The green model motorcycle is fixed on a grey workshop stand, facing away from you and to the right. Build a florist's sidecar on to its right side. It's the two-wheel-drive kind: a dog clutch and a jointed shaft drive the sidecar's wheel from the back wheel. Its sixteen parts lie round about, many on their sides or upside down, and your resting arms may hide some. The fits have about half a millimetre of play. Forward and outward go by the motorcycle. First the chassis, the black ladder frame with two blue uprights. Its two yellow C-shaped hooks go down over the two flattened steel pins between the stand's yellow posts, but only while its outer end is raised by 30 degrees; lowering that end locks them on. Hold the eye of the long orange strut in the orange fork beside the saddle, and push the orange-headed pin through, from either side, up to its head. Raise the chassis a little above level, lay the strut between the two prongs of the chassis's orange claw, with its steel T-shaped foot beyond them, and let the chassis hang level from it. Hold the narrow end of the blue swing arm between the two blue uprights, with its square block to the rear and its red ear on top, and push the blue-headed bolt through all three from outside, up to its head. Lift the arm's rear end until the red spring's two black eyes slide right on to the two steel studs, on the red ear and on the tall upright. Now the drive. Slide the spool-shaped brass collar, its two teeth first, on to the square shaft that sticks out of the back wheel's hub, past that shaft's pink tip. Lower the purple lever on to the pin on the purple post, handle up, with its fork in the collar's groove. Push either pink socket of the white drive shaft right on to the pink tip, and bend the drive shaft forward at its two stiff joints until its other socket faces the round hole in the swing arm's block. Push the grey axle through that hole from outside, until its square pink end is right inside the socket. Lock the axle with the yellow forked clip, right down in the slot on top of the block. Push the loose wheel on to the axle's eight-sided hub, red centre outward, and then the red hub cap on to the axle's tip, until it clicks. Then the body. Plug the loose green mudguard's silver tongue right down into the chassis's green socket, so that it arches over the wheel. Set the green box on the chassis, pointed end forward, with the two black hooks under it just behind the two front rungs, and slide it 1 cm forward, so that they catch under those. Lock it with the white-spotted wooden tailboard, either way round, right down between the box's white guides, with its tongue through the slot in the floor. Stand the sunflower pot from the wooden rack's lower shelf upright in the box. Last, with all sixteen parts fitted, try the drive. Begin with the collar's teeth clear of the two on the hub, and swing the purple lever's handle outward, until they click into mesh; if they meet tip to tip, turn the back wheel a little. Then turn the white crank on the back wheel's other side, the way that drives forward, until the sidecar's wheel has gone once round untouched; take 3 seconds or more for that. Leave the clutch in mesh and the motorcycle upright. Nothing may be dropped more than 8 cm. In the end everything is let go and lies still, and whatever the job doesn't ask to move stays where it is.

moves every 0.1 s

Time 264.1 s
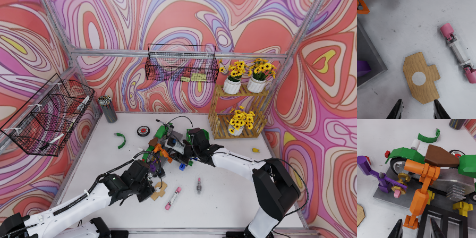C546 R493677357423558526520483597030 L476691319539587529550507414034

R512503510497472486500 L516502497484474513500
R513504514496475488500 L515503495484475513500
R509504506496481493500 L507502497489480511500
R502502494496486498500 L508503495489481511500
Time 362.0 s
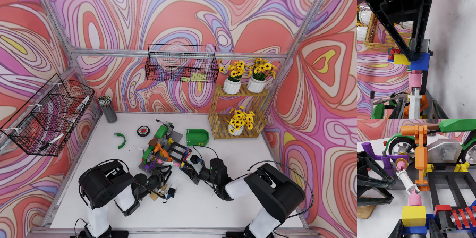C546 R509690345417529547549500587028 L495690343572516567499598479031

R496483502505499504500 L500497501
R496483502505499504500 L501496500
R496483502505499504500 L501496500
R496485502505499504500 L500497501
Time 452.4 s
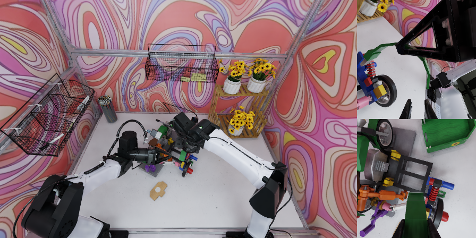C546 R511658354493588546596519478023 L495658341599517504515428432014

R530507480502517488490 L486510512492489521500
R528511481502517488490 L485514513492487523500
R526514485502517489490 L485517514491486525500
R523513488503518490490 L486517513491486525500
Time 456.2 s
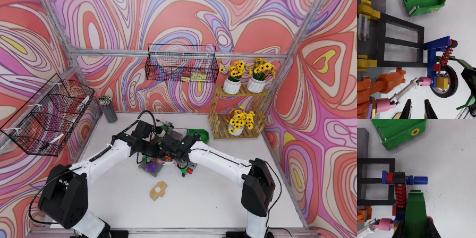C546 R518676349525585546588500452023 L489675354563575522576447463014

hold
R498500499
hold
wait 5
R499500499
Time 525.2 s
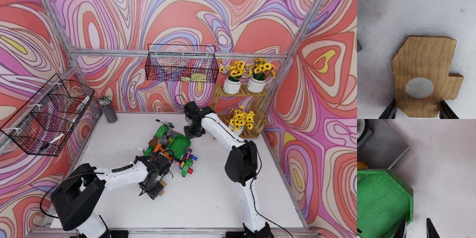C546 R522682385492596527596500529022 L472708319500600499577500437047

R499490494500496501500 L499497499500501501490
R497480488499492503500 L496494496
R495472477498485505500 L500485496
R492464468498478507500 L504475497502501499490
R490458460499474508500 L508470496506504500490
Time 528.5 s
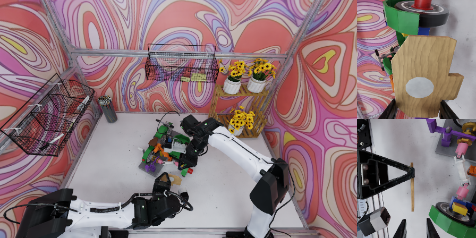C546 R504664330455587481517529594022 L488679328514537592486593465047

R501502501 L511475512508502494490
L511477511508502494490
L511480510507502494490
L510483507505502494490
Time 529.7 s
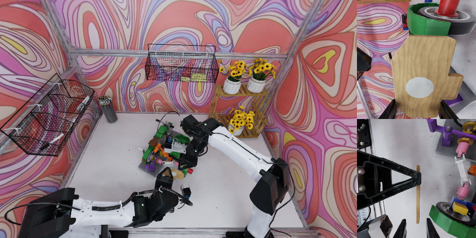C546 R504664330455587481517529594022 L491674331518529594487595473047

L502494500
L502494500
L502495500
L502496500
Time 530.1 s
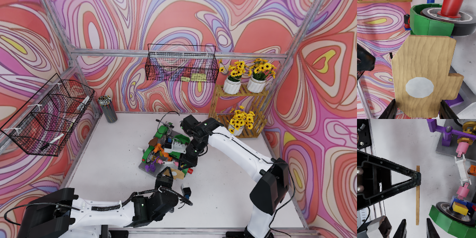C546 R504664330455587481517529594022 L491674331518528594489596473047

L502497500
L501497500
hold
hold
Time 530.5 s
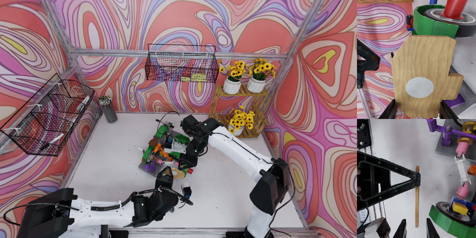C546 R504664330455587481518529594022 L492673331518528594490596473047

hold
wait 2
R494505501501501501500
R490510502502502502500
R490509502502502503500
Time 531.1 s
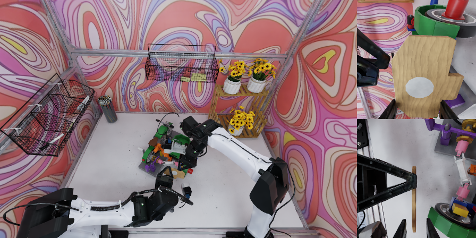C546 R503667331455587482519529594022 L492673331518528594490596473047

R489507501503501503500
R489504500503500503500
R489503498503500503500
R491501498502500502500
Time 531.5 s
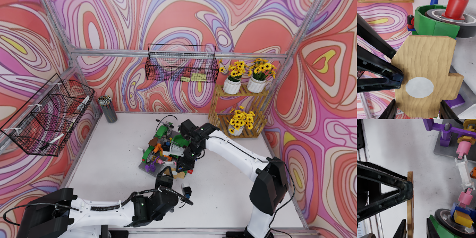C546 R501671331454587483519529594022 L492673331518528594490596473047

R493500497
R494500496501499501500
R496502494
R496501494
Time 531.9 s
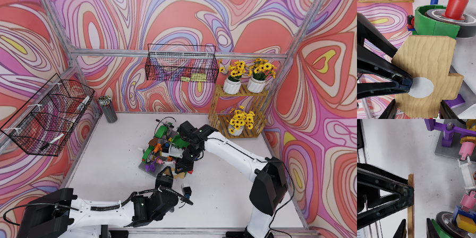C546 R501673330455587482519529594022 L492673331518528594490596473047

R497500495
R496497497
R496495498
R496494498
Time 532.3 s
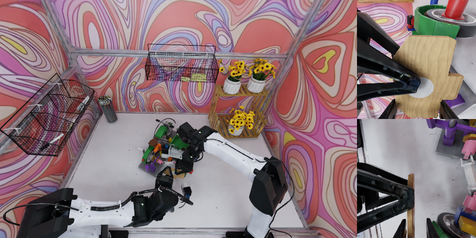C546 R500674330455587482519529594022 L492673331518528594490596473047

R497494498
R497494497
R498494498
R499494499
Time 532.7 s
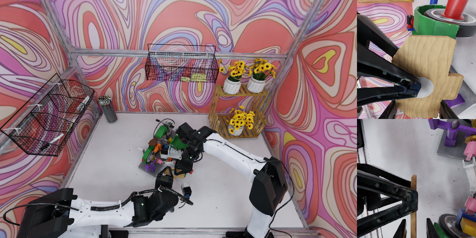C546 R500674329455587482519529594022 L492673331518528594490596473047

R500495500
R500495500
R500496500
R500498500
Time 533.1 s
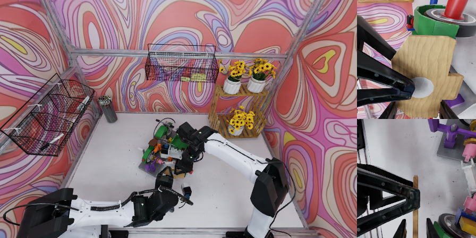C546 R500672329454587483518528594022 L492673331518528594490596473047

hold
hold
R500501500499500499478
R500501500499500499478
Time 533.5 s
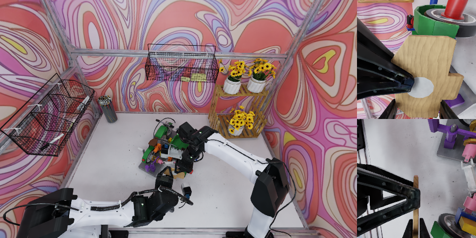C546 R500672329454587483518528594005 L492673331518528594490596473047

R500500500499500499493
hold
hold
hold
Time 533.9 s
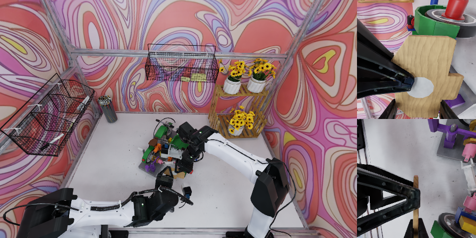C546 R500672329454587483519528594004 L492672331518528594490596473047

hold
R499502500
R499502500 L499502500
R499502500 L499502500
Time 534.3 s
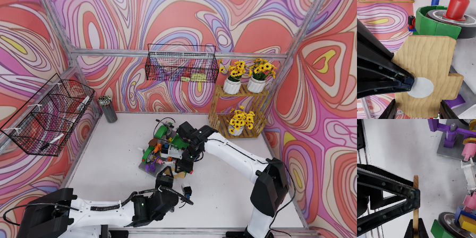C546 R500672329455587483519528594004 L492672331518528594491596473047

R499502500 L499502500
R499502500 L499502499
R499502500 L499502499
R499502500 L499502500
R499502500 L499502500
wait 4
L500501500500500501514
L500500500500500501513
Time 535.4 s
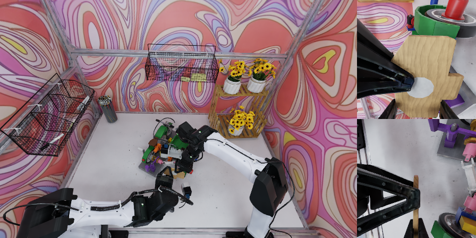C546 R500672329455587482519529594004 L492673331518528594490596473052

L500500500500500501512
hold
hold
hold
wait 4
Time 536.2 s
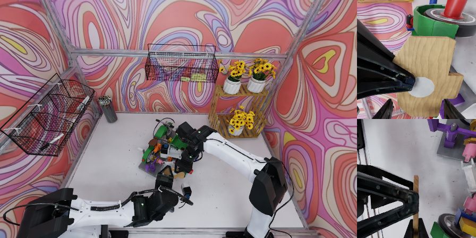C546 R500673329455587482519529594004 L492673331518528594489596473057

hold
hold
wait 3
R500498500 L498498495500500501500
R500498500 L495497490500500503500
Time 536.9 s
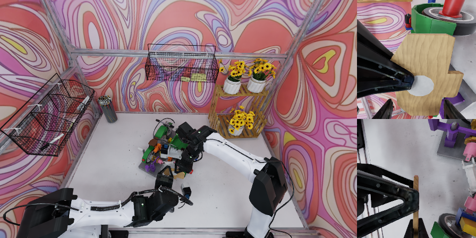C546 R500673329455587482519529594004 L491673331517529594488595473057

R500498500 L494491477
R500498500 L495484467500501500500
R499488507502502500496 L492487476500498493474
R498477514504504499496 L486495490499495488474
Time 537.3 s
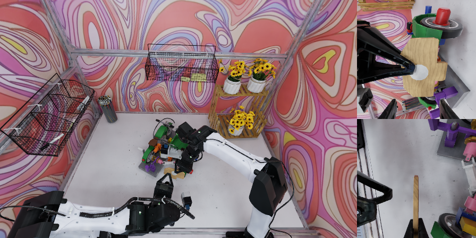C546 R499672329455587483519529594004 L492670322521529593488596473041

R496472528507507497496 L484504503498492486484
R497475539509510495496 L486507506497492485500
R500488544508513491496 L489506507497492483500
R504505547506514489496 L491505507497493481500
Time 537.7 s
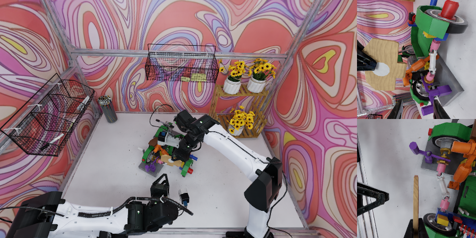C546 R496660338452588494523519595004 L489672323518529594500595470034

R506513551507515488496 L493505507497494480500
R506516553508515489496 L495504507497495480500
R506523552508515490496 L497504507496495477500
R506529550509515491496 L498504508496494474500
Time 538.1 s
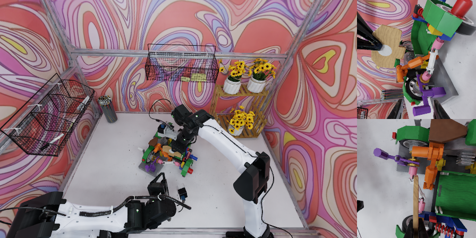C546 R497663352461592507537509592004 L486673326516529594520593468034

R506525539507512493496 L499503506496496479500
R502526535507509496496 L499504506496496478500
R500529532506506498496 L499506507496496476500
R501531526504505498496 L497508509495494473500
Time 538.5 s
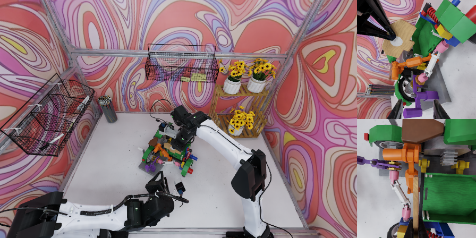C546 R497668358464592514543503590004 L486674328516529594536587467034

R502530521503504498496 L498508509495494472500
R503527515501503497496 L500507509495494471500
R504525512500503497496 L500508509495494471500
R503519511501503497496 L500508509495494471500
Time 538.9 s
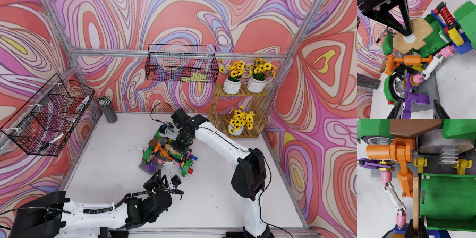C546 R497674360465592515544503590004 L484677331515530594562572467034

R504517511501503497496 L500507509495494471500
R503514511501503498496 L500507509495494471500
R503511511501503498496 L500507510495494471500
R503511510501502498496 L501506508495495472500
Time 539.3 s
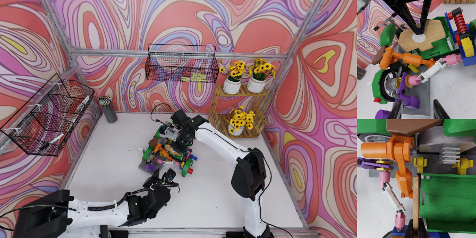C546 R497675360465592515544502590004 L484678334515531594580552470034

R503511510501502498496 L502505506496496474500
R503511509500502498496 L502504504497498479500
R503509506 L501504504498499484500
R502506503 L501504504498499487500
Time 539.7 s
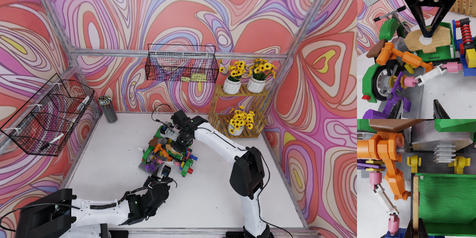C546 R498678363467593516546501589004 L484679336517531594589536473034

L501503504498499488500
R499498500 L502503505498500489500
R499498500 L502503506499500489500
R499498500 L501505507499500492500
